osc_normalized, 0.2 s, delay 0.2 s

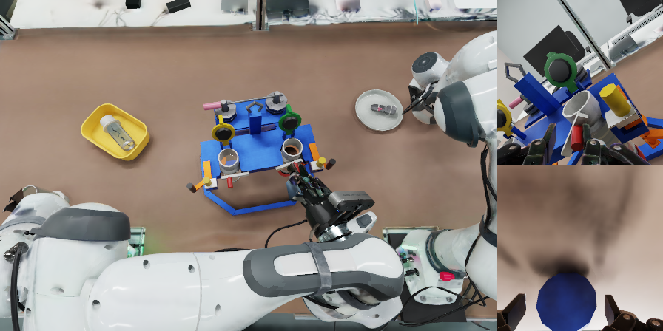R 539 -734 34, 0 -70 -71, 100 -2 1, 84. L 193 -77 301, 90 36 -25, 14 -78 -62, 30. Camera -14 30 934, 33 2 -94, 0 -100 -2

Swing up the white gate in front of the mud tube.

[0.000, -0.002, 0.002, 0.000, 0.000, 0.000, -1.00, -0.008, 0.045, 0.012, 0.000, 0.000, 0.000, 0.30]
